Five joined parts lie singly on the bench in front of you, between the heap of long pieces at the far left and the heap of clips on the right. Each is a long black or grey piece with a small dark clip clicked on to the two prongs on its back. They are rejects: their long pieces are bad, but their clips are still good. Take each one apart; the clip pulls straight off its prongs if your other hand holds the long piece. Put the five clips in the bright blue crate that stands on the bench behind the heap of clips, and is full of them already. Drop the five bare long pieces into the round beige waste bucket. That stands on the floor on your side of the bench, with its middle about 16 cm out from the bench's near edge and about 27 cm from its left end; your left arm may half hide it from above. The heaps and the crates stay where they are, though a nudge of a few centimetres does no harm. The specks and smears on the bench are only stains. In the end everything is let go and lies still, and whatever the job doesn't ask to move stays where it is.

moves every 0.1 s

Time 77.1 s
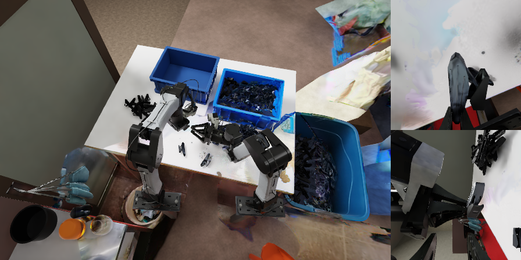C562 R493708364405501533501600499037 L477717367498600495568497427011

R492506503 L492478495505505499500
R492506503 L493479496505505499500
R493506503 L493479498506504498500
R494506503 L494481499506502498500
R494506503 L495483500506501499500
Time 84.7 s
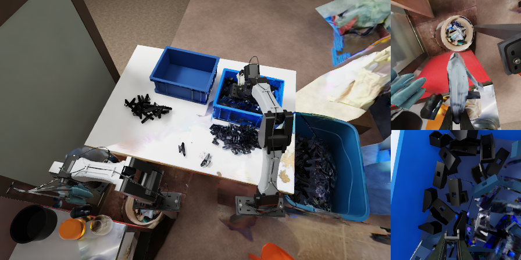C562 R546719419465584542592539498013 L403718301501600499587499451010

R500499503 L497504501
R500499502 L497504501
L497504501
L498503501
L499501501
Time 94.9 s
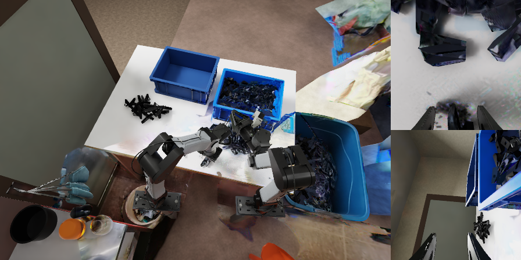C562 R540697379450492587499600509038 L516741344508599512582500443052

L493505496
L494504497
L496503497
L496503497
L496503497
L496503497
L496503497
L496503498
L496503498
L496503498
L496503497
L496503497
L496503498499500501495
L496503498499500501495
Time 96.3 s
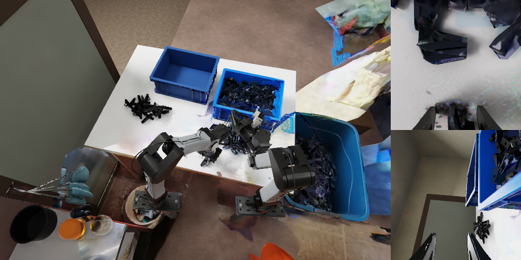C562 R540697379450492587499600509038 L515742344508599511582500443049

L496503497499500501492
L497502498499500501492
L497502498499500501492
L498502498500500501492
L499502499500500500492
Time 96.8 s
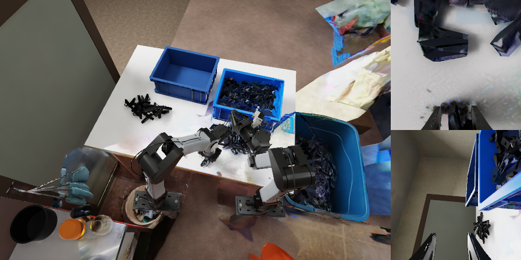C562 R540697379450492587499600509038 L515742343507599511582500443036

L499502499500500501492
L499502499499500501492
L499502500499500501492
L500502501500500500492
L500502500500500500492
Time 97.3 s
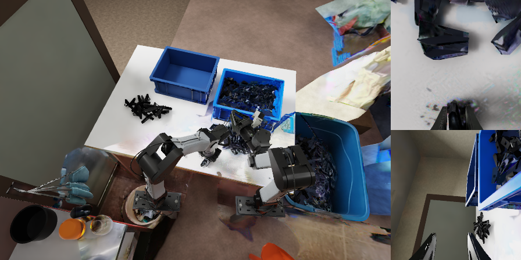C562 R540697379450492587499600509038 L515742343507599511582500443022

L500502500500500501492
L500502500500500501492
L500502500500500501492
L500502500500500501494
L500502501499500501495
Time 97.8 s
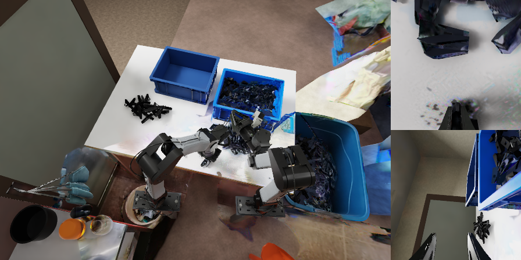C562 R540697379450492587499600509038 L514742343507599511582500443011

L500502501500500500495
L501502501500500500495
R489503494499495500500 L499490499499500501506
R477506487498489500500 L497477499
R468509481498487499500 L492465505500495499500
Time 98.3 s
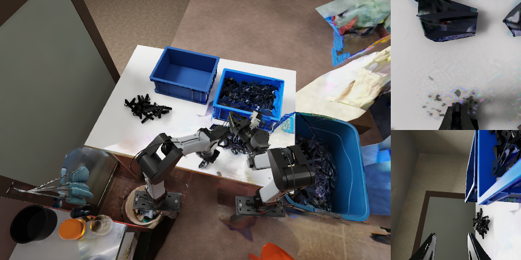C562 R536699377446493584499600507038 L510742340501600506582503443011

R464509478498487499500 L494453516504490495500
R465508478498488499500 L498443527508486491500
R467506479499489500500 L496443535510484490500
R468506480499489500500 L489450536509483490500
R467508480499490499500 L482456536508483492500
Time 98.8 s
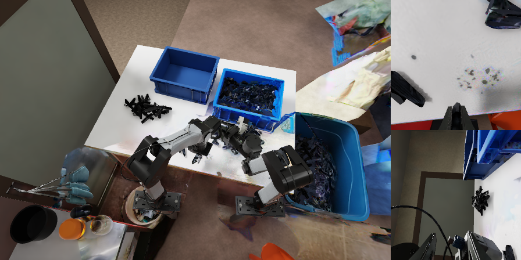C562 R521702367431496573499600504038 L500731344497600504591504458011

R467511481498490499500 L480458536508484492500
R468512481497490499500 L480458537509484492500
R469515483496491498500 L479458537510485492500
R481513490496496499500 L489463530510490493500
R481515491496496498500 L488463530510490493500
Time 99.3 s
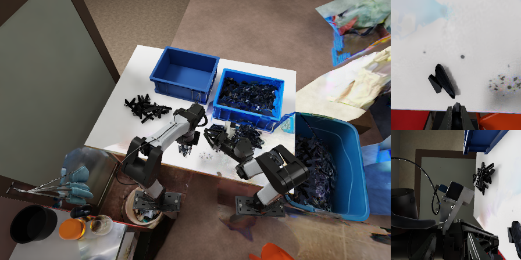C562 R508703358421497561499600503038 L488725352497600505597504477011

R477515490496495498500 L484462531509489494500
R471516487496493498500 L477459535510486494500
R480512493497496499500 L487464530510491494500
R479508500498497499500 L490467527510492495500
R477504505499497500500 L491469524509492495500
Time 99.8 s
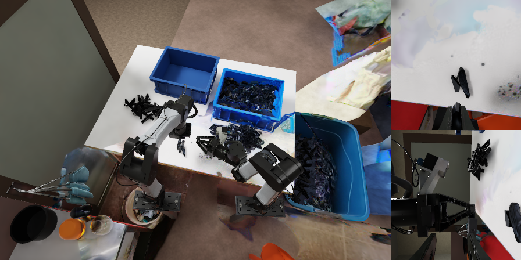C562 R499708351415502552502600499038 L479719358496600505600504492011

R474503506499496500500 L490469525509491495500
R477503507499496500500 L491472523509491496500
R480503507 L494474521508492496500
R485502507500498501500 L496476519508494497500
R487501508 L500478518508496497500
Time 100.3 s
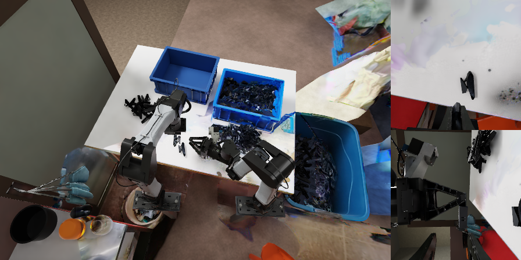C562 R492709350412503547503600498038 L475716361497600507600503501011

R488500510 L502480515507497497500
R487498511 L503481514507497497500
R488500512 L503481514507498497500
R489501513 L503481515507498497500
R490502512 L503481515507498497500
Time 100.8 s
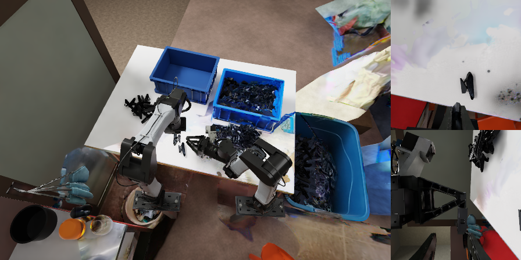C562 R488709351411503546502600498038 L475714363497600508600503502011

R492501510 L502485512506498497500
R494502509 L501491506504499498500
R496501509 L501494502
R496501509 L501495502
R496501509 L501495502
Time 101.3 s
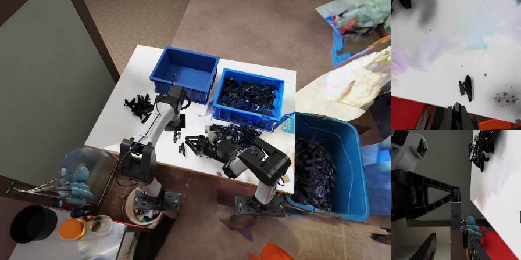C562 R487709352411503546502600498038 L475712365498599511600502503011

R496501509 L501496501
R497501507 L501497500
R499501504 L501497500
R499500502 L501498500
hold
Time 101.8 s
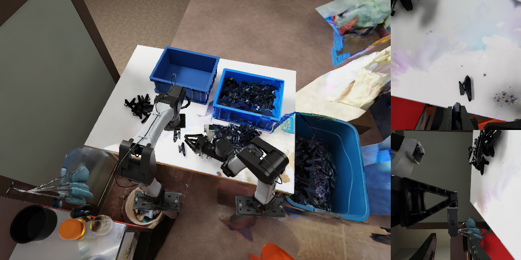C562 R486710354412502547502600498038 L475711365498599512600502503011

hold
hold
hold
R494500504 L500500500500500500490
R487500508
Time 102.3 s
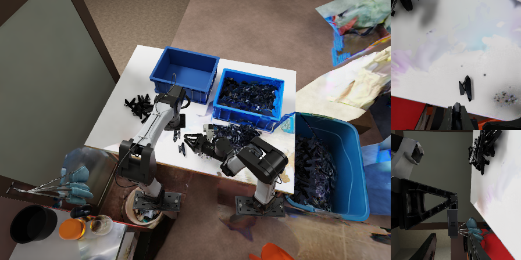C562 R485710355412503547502600498038 L475711365498599512600502503011

R484500510
R485500510
R490500508
R494500505
R498500503500501500462
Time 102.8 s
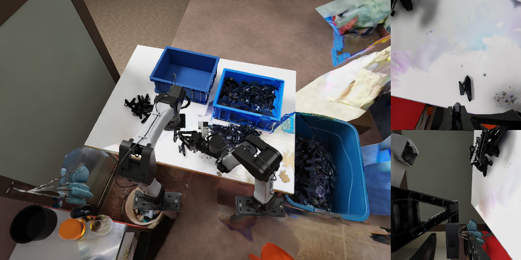C562 R480710358412502547502600498027 L475711365498599512600502503011

R499500501500501500462
R500501501499500500486
R500500500500500500488
R500500500500500500488
R500500500500500500488
R502500500 L499501500
R505500500 L498500500
R512500500 L494501500
R519500499 L490501500
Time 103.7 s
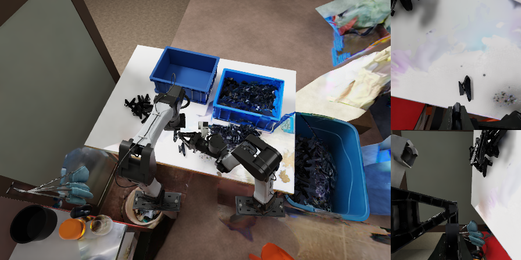C562 R480710358412503547502600498013 L475711365499599512600501504011

R527501497 L483501500
R535502495 L477501499
R539494498499499493490 L472503491
R539481501500497488490 L470507484497503501490
R532470501505496490490 L474510481495503501490
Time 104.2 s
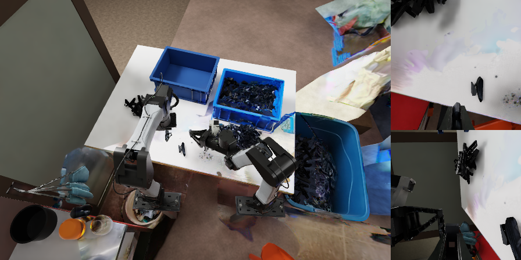C562 R494712362415516550512599488013 L464709365498599515600501508011

R529468506510494491490 L475511478495503501490
R528477512508493489490 L476513474494504500490
R531476519508494488490 L473512471494503500490
R520471512511493493490 L482511477495504500490
R519469513513493493490 L483512475494504500490
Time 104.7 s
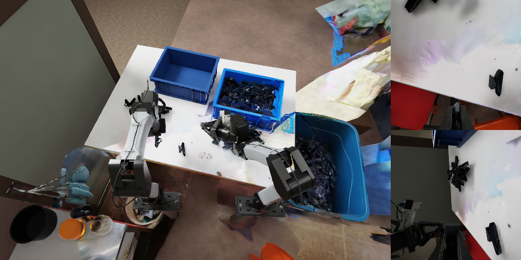C562 R506708369417530548527595487013 L454710358497599514600501508011

R523474515510493490490 L481513473493504499490
R530474521509494488490 L475513469493503499490
R521470516512494492490 L483511476494504499490
R521470516514493492490 L485512475494504499490
R524476517510493489490 L483513473494504498490
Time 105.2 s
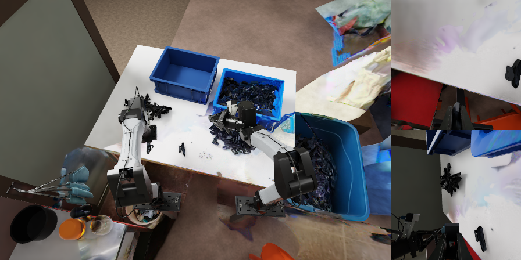C562 R516704377421542545541590487013 L444712350497599512600502509011

R532476523509494487490 L477514469494503498490
R522479520511494491490 L485511476494504498490
R522485520510494490490 L486512476494505498490
R525491520506494489490 L484513474494505498490
R532489526506495487490 L479514469494504498490
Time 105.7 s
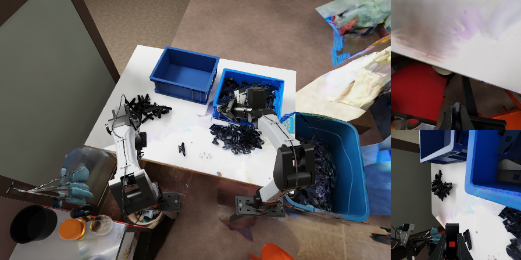C562 R527700386427554543554583488013 L434713342497599509599502511011

R525488521508495490490 L488512476494505498490
R525491522509495489490 L488512476494506497490
R529496523506496487490 L485513474494505497490
R536499529505497485490 L480513470494504497490
R529498523506497488490 L489512477495505496490
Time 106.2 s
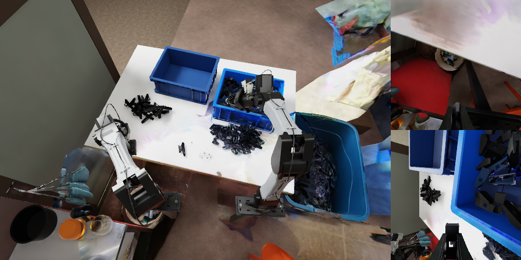C562 R538698395434563542566575491013 L424714334496600507599503513011

R527506521507497488490 L489512477495506496490
R527514520505497486490 L487512475495505496490
R532522523503497485490 L482513472494505496490
R526518518503498488490 L491513479495506495490
R524521516504498488490 L490514479495506495490
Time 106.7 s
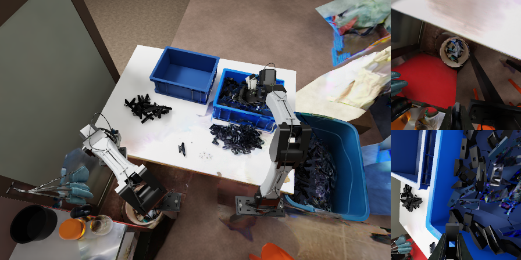C562 R547705403444571542577564495013 L416715326495600506599504512011

R521522514503497487490 L489515478494505495490
R521524515503498487490 L488515477494504494490
R521524513502498488490 L490514481495505494490
R517516509502499491490 L494512486496505495490
R516511509503499492490 L494510489497505496490
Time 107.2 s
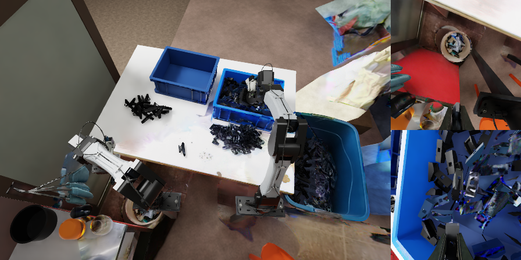C562 R552714407453578540585553496013 L410717318498600502599502512011

R514508509503499492490 L494509490497504497490
R513508509503499492490 L493509491497503497490
R512508508502499493490 L494509492497503497490
R511507507502499493490 L494508493497503497490
R510506507502499494490 L494507493497502497490
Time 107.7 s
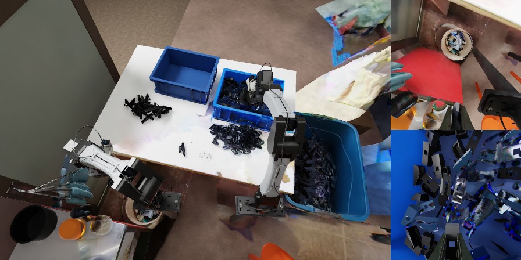C562 R555718409460582541589545497013 L408718315499600501599500511011

R509506507502499494490 L493506493497502498490
R509507506501499494490 L492505494497502498490
R506505505501499496490 L494504496498502499490
R505502504502499497490 L496504498498502499490
R503500503 L498504498498502498490
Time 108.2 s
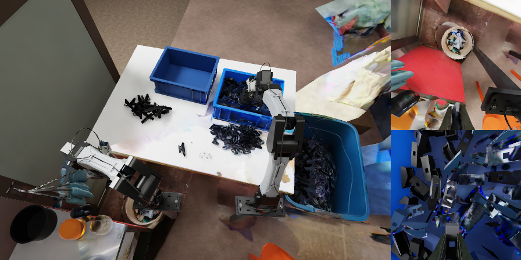C562 R557720410464584541591541497013 L406719314500600501599500510011

R502499502 L499504498498502498490
R502499502 L498504499
R502499502 L499504499
L499503499
L499502499
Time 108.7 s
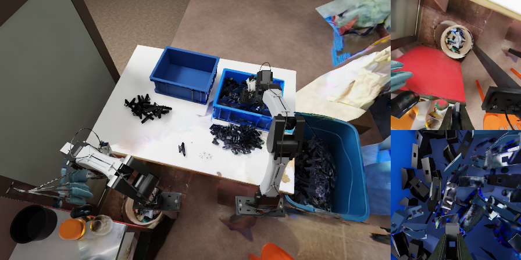C562 R557720411465584542592540498013 L406719314501600499600499509011

hold
hold
hold
hold
R500500500499500501526 L500500500500500500540
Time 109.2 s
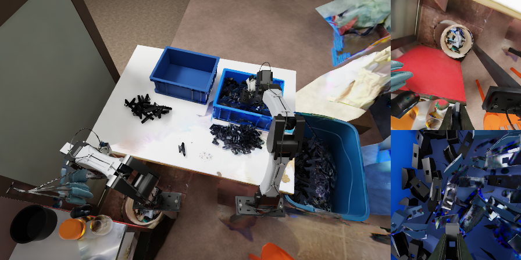C562 R557720411465583542592540499016 L406720313501600499600499509017

R500500500499500501526 L500500500500500500540
R500500500500500501520 L500500500500500500529
hold
hold
hold
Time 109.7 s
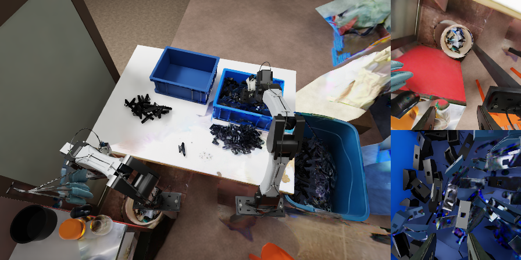C562 R557719411464583542592540499038 L406720313501600499600499509051

hold
hold
R498490495500499508500 L514501506
R495480492500498516500 L528501511
R495480493500498515500 L528501509
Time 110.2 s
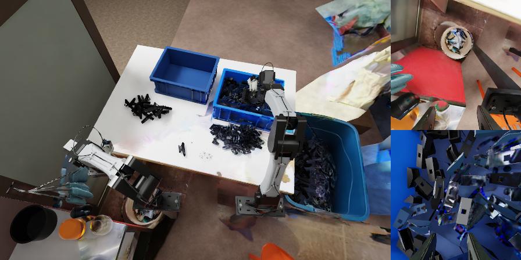C562 R558719410457581541588547499038 L408719316499600499600501506051

R491471493502498515500 L534503508500496499500
R487463492503497516500 L541506509499495498500
R486454490504497518500 L549507511499496497500
R490455493505498514500 L538506506499495498500
R488450491507499514500 L537506505499493498500
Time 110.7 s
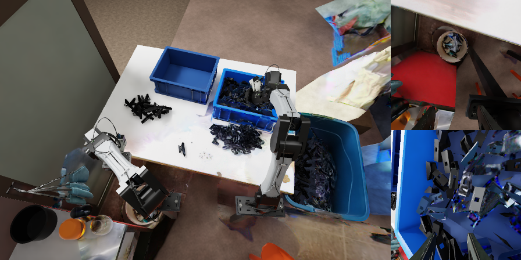C562 R555714406442573537578563499038 L420719323498600501600502505051

R484448487507498515500 L541508506498493497500
R482448482506498517500 L548508508498494497500
R485461482504499514500 L536507503498493498500
R483474477502499515500 L536507502498492498500
R481483471501498516500 L539507503498492498500
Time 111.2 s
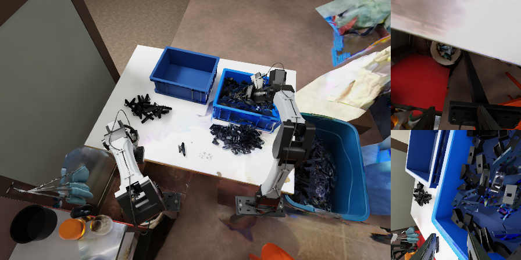C562 R550702402430559541566575505038 L434719329498600501600502505051

R478484466500498518500 L545508505497493498500
R482482472500498514500 L533507501497492498500
R481483471500498515500 L533508501497491498500
R480486470501498516500 L536508503497492498500
R476490463499498518500 L543508506497494499500
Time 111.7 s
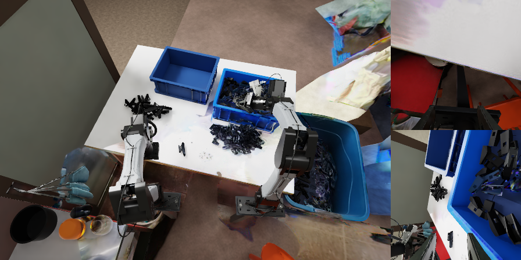C562 R545700394420544541552585509038 L449720333499600500600501504051

R480491469497498515500 L531507504498493499500
R479491469496497515500 L530505506499492499500
R478492468498497516500 L534504510499492499500
R475494462497496518500 L541504514500494499500
R478494467495496515500 L530502510500493499500
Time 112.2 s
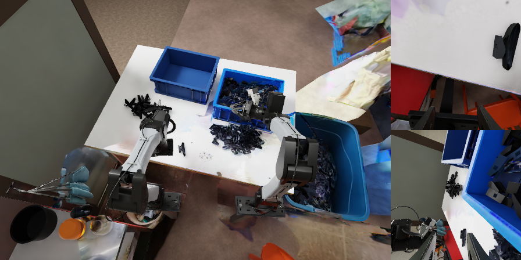C562 R540699385413528541536593512038 L463722338498600499600502506051

R478496467493496516500 L530504509500493499500
R478497467494497516500 L532507510500494499500
R477499464492496516500 L535509511500495499500
R479501467489496515500 L530508507499495500500
R486501476489497511500 L519504503499495500500
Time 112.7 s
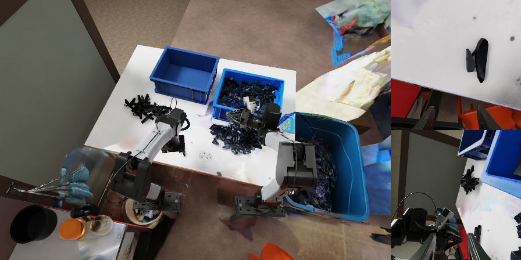C562 R534699376409512539519597516038 L474725343498600499600502508051

R488501479489497510500 L514506502500495499500
R488500482492498510500 L513508503500496499500
R488503482492498510500 L513510501
R489509484488498509500 L511510499
R491513486487498508500 L510508499
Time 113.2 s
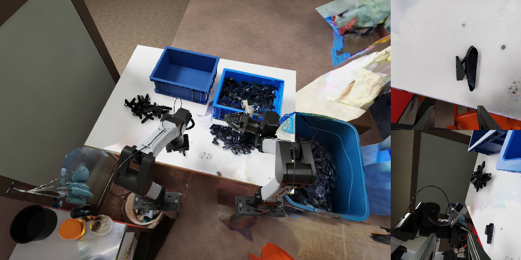C562 R531697371407502537509598518038 L478728345498600500599502511051

R491510488489498507500 L510508499
R491509488491498507500 L509508498
R492509489491499507500 L509508498
R493510490490499506500 L508507497
R494509492490499504500 L506505496
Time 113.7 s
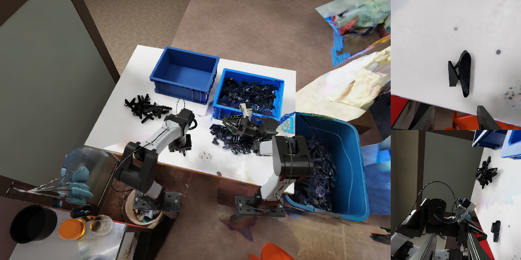C562 R529698369406497535502599515038 L480730346498600500599502511051

R495506494492500503500 L504504496
R495505494495500502500 L503503496
R496505494496500501500 L503503496
R496505495496500501500 L503502496
R496505495496500501500 L503502496
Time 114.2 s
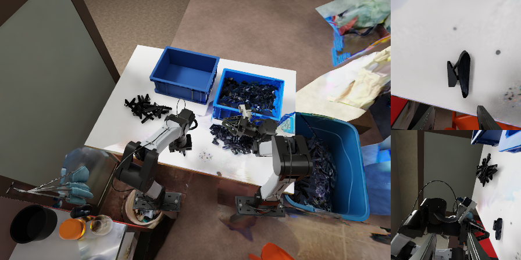C562 R529698368406497534501599511038 L481731346498600500599502512051

R497504497497500501500 L503502496
R499502499 L502502496
L501502497
L500502498
L499502498
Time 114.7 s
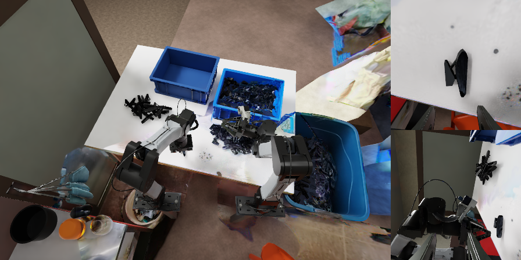C562 R528699367406497534500600509038 L482731346499600499599501512051

L499502498
L499502498
L499502498
L499502498
L499501498
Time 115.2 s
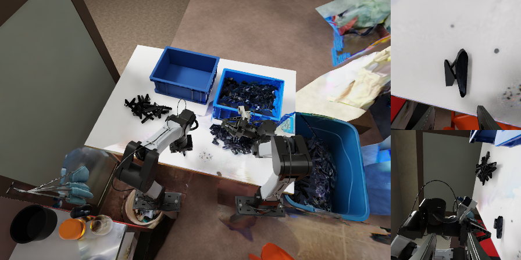C562 R528699367406497534500600509038 L482731346499600499599501512051

hold
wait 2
L505507495500499500500
L509513491
L508512491500498500500
L503512494499497501500
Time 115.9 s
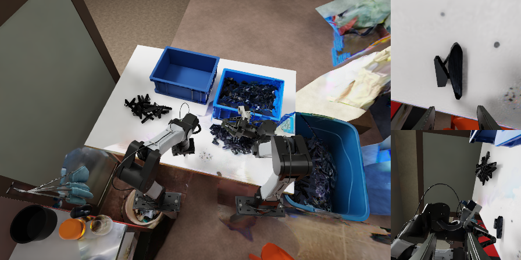C562 R528699367406497534500600509038 L484735343499600499599501512051

L500512498500497500500
L499511498
L499509498
L500508500
L501508501
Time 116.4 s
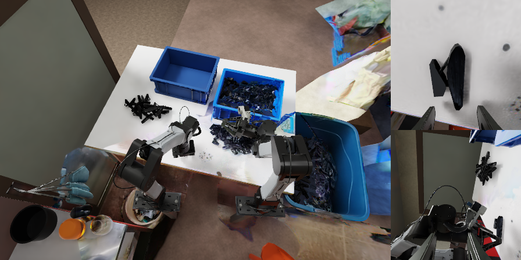C562 R528699367406497534500600509038 L484739343499600499599501514051

L500506500
L501506501
L501506502
L501506503
L500504501
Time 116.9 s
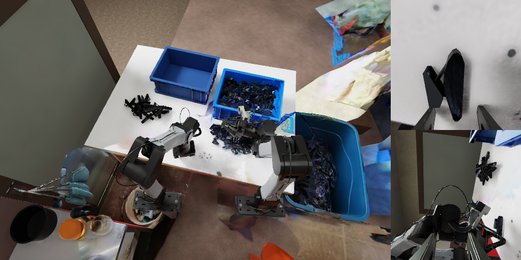C562 R528699367406497534500600509038 L484742343499600499599501514051

hold
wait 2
L500501501500500500495
L500501501500500500495
L500501501500500501492
L499501500500500501492
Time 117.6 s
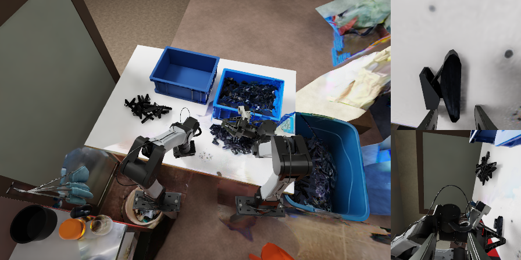C562 R528699367406497534500600509038 L485742344500600499599500514043

L499501500500500501492
L498501500500499501492
L498501500500499501492
L498501500500500501492
L498501500500500501492
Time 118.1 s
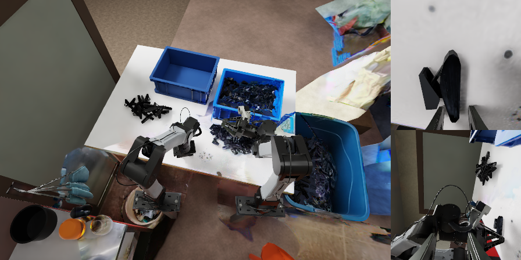C562 R528699367406497534500600509038 L485742344500600499599500514029

L498501499500500501492
L499501499500500501492
L498501499500500501492
L498501500500500501492
L498501499500500501492
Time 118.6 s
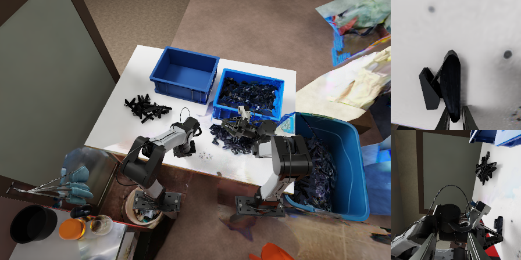C562 R528699367406497534500600509038 L485742344500600499599500514015

L498501499500500501493
L498501499500500501494
L498501499499500501495
L499501499499500501495
L499501500500500501495
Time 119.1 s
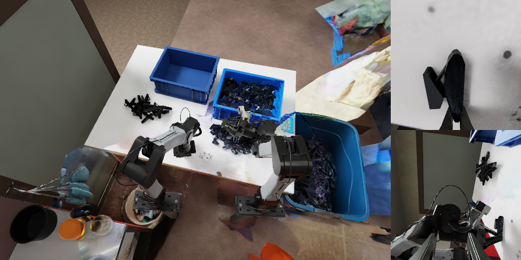C562 R528699367406497534500600509038 L485742344500600499599500514010

L499501500500500501495
L498489500499500501506
L498476501
L500463509501505500500
L507451522506512496500
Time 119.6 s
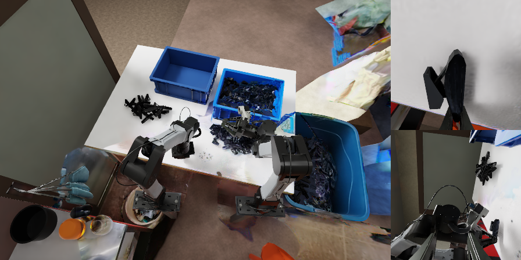C562 R528699367406497534500600509038 L483738340494599492599507512010

L509447529508516494500
L507459524508536493500
L506472519507555492500
L505480513505571493500
L505482512504578493500
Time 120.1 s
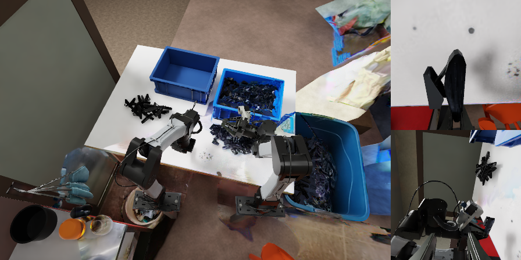C562 R528699367406497534500600509038 L483731344495600493592502460010

L506482512505582493500
L506482512505584493500
R486505495498496500500 L506482512504582493500
R472509491496492500500 L506482512504580493500
R473510491496492500500 L506482512505562493500
